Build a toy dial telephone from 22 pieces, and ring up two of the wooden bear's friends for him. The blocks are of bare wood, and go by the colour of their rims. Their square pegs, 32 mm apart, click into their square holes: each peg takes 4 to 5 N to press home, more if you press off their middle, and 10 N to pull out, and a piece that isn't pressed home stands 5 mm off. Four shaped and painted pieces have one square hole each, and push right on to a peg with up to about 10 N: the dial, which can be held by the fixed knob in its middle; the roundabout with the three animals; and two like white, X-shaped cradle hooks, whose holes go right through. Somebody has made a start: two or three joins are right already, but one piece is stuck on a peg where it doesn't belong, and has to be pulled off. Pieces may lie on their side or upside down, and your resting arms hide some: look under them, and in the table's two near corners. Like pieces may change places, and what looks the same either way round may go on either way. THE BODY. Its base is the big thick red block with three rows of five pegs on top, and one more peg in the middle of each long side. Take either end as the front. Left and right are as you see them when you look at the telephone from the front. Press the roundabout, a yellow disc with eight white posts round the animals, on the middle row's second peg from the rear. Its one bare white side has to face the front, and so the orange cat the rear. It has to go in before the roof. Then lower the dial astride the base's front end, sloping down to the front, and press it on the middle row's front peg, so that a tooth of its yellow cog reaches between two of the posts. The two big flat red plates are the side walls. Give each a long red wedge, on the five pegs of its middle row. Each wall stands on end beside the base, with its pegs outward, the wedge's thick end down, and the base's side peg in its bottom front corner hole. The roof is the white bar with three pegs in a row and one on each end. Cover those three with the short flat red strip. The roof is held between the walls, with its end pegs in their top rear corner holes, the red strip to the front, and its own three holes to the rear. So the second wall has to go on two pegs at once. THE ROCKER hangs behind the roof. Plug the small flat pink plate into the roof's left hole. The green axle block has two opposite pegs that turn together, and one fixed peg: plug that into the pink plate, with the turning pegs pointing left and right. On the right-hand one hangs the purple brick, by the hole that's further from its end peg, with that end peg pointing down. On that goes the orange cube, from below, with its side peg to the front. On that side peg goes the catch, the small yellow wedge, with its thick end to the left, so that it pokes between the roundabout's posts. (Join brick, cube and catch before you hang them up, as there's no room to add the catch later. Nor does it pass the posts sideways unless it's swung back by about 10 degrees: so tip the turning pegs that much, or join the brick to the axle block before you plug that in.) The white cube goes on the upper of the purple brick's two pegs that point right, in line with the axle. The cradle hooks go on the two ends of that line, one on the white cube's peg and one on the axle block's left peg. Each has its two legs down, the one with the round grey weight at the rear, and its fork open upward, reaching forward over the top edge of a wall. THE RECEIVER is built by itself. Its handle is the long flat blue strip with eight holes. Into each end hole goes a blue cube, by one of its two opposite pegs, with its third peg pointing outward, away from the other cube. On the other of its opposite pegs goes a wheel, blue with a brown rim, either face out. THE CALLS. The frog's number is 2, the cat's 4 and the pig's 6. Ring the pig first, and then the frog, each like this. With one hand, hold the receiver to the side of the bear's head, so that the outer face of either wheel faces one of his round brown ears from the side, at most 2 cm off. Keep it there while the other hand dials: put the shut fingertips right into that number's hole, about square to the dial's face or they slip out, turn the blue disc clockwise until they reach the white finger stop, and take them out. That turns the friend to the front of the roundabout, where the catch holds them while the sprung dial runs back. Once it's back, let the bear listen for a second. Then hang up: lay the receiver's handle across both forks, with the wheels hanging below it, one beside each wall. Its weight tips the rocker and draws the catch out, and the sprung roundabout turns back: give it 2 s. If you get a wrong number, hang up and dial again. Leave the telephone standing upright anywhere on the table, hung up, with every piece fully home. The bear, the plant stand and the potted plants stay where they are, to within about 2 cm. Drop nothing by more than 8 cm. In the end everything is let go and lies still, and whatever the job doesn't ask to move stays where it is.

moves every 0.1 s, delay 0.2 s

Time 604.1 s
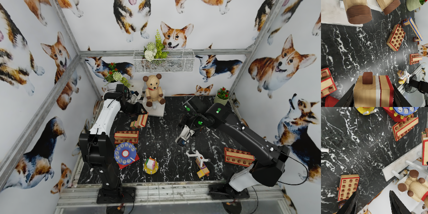C549 R528655346464590526420456541048 L479666383562575523578442478047

L454503504502494514490
L462503504502495511490
L463509506500495512490
L463516507499496512490
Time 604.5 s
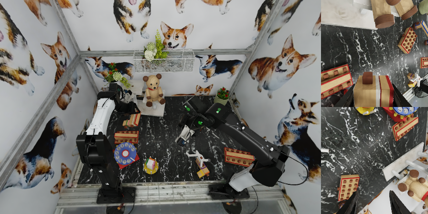C549 R528655346464590526420456541048 L466666386552580529586452481047

L457520511498494513490
L464516508498495511490
L465517510499496511490
L466518511499496511490
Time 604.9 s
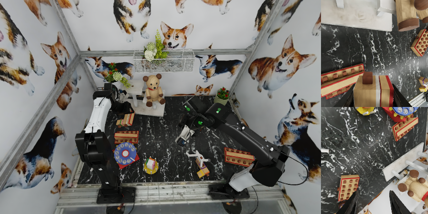C549 R528655346464590526420456541048 L456670389542585531591460485047

L461522515499495511490
L467518513499496509490
L467519514500496510490
L467520515500496510490
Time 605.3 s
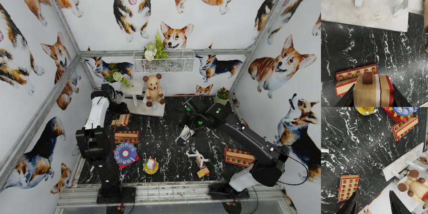C549 R528655346464590526420456541048 L447676392534589530594468489047

L463523518500496511490
L468519514500496509490
L467521512500496510490
L465521511500496510490
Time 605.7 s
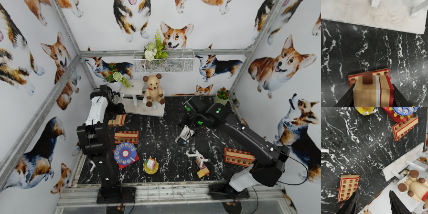C549 R528655346464590526420456541048 L440682396528591530596473492047

L461526513499496511490
L467523510499496509490
L466524509499496509490
L465522509499497510490
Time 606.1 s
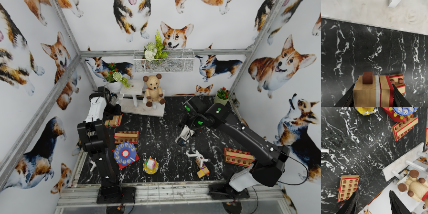C549 R528655346464590526420456541048 L430691400520594529598481496047

L462525509499496510490
L458531508497496511490
L460531506497496511490
L466523505498496510490
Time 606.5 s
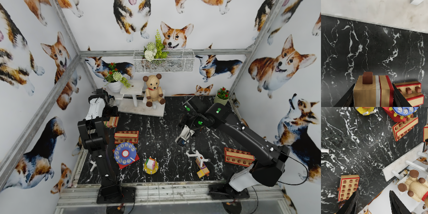C549 R528655346464590526420456541048 L423697403514595528599486498047

L472520504499497508490
L477517503500497507490
L479516502500498506490
L482515500499498505490
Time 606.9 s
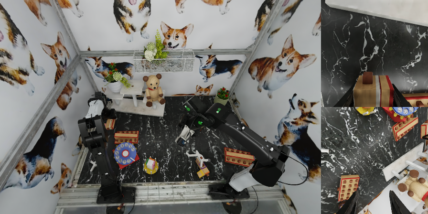C549 R528655346464590526420456541048 L415706404507597525600493501047

L487517497498498504490
L490517495498498503490
L492517495498498503490
L493518493498498503490
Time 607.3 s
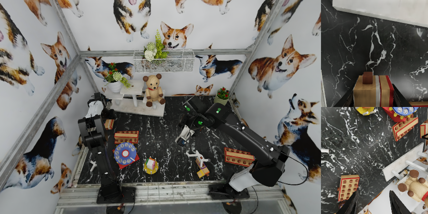C549 R528655346464590526420456541048 L411710406503596527600496501047

L493517493497498502490
L493518493497498502490
L493517493497498502490
L494515493498498502490
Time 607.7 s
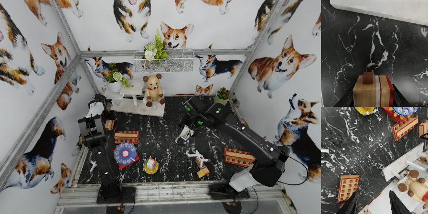C549 R528655346464590526420456541048 L411712406503596527600497501047

L494513492497498502490
L494511492497498502490
L494509492497498502490
L494509492497498502490
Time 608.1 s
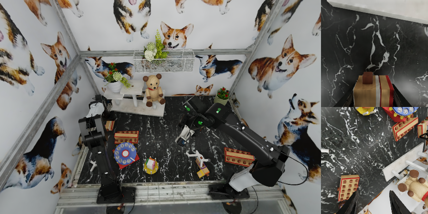C549 R528655346464590526420456541048 L411714407503596527600497501047

L494509492497498502490
L494509492497498502490
L494509492497498502490
L495508493497499501490
L496505495
L497503497
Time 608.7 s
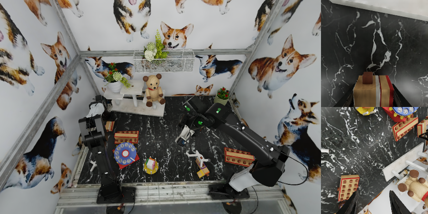C549 R528655346464590526420456541048 L410715406502597526600498502047

L499502498
L499502498
L499502498
L500502498
L500502498
L499502498
L499502498
L499502498
L500502498
L500502498
L500502498
L500502498
L500502498
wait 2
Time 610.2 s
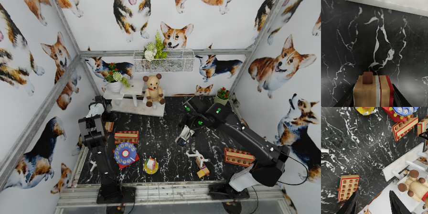C549 R528655346464590526420456541048 L410716405501597525600498502047

hold
L500504500
L500510500500500499490
L500513500
L500511500
L500505502
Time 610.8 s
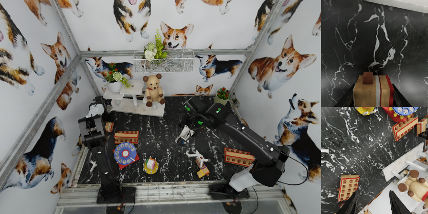C549 R528655346464590526420456541048 L410718404501597524600498502047

L500499504
L501499503
L501499502
L501500502
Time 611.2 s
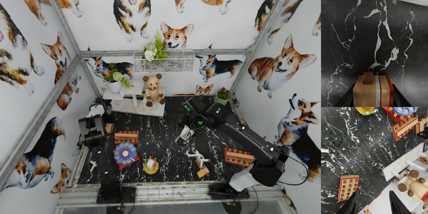C549 R528655346464590526420456541048 L409720404501597524600498503047

L501499502
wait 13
R501502504499503501500 L501500501500500499518
R502504508497507501500 L500500501500500499518
R503508515494514501515 L500500501500500499516
R503511521491519501515
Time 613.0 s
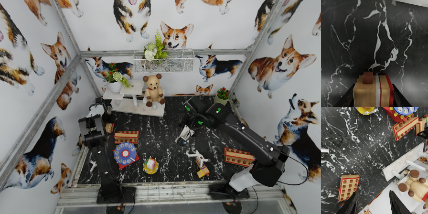C549 R528655346464590526421456542048 L409720404502597524600498502055

R504512525490522501521 L499493500
R506508526491524501514 L498488498
R507505524492525502521 L499479495
R508505523492525502514 L499471491
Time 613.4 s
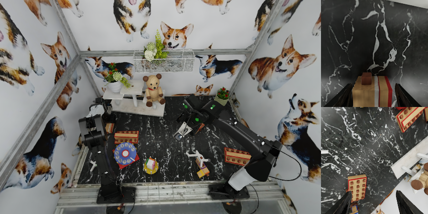C549 R530661353470593523429462559071 L410719405503597525600497502064

R510507524492526501510 L499464490
R511509525492526500500 L499458492
R512509524492527500500 L499459494
R513509523492527500500 L500462496502500502500
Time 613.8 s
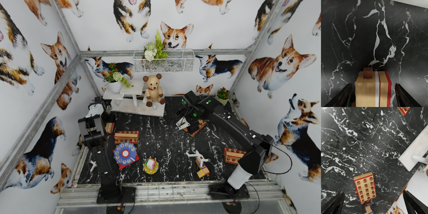C549 R532665361475594521445468577090 L409717403503597523600496502064

R514509523492527500500 L500471496
R515510523492527500500 L501478495
R516511522493527500500 L500481495
R516512521493527499500 L500481496
